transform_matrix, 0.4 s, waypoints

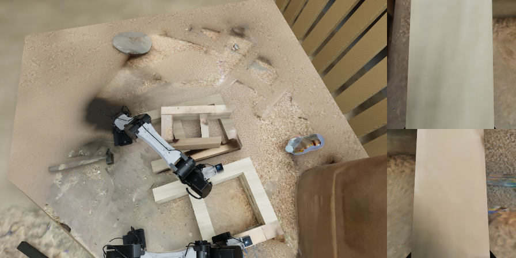R 392 -359 93, 58 6 -81, 8 -100 -1, 53. L 366 -79 91, 54 6 -84, 8 -100 -1, 55. Camera 242 -306 1106, 10 43 -90, 97 -23 0
right matrix: 0.810 0.081 0.581 0.392 0.058 -0.997 0.058 -0.359 0.584 -0.013 -0.812 0.093; gripper: 0.053
left matrix: 0.836 0.081 0.542 0.366 0.060 -0.997 0.056 -0.079 0.545 -0.014 -0.838 0.091; gripper: 0.055

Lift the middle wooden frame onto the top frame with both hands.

right matrix: 0.799 0.092 0.594 0.394 0.070 -0.996 0.059 -0.363 0.597 -0.005 -0.803 0.101; gripper: 0.013
left matrix: 0.849 0.084 0.522 0.361 0.060 -0.996 0.062 -0.067 0.526 -0.021 -0.850 0.097; gripper: 0.014
